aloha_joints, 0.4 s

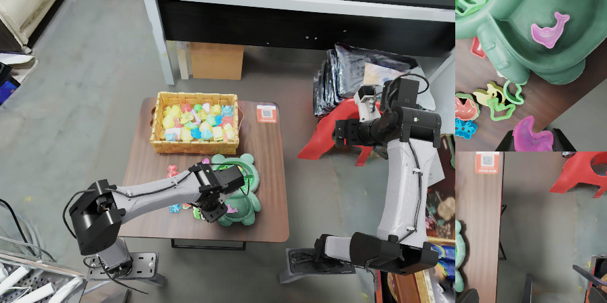R joints -13 77 99 -83 -6 -11, 280 -355 314, 48 0 -88, -2 -100 -1, 92. L joints -63 98 73 -63 1 -11, 144 38 91, 1 -2 -100, -79 -62 0, 30. Camera -120 9 933, 49 -3 -87, -3 -100 2
[-1.094, 1.704, 1.266, -1.102, 0.014, -0.187, 0.33, -0.232, 1.336, 1.723, -1.451, -0.103, -0.187, 1.00]

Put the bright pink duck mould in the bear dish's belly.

[-1.155, 2.007, 1.594, -1.144, 0.018, -1.116, 0.29, -0.232, 1.336, 1.723, -1.451, -0.103, -0.187, 1.00]
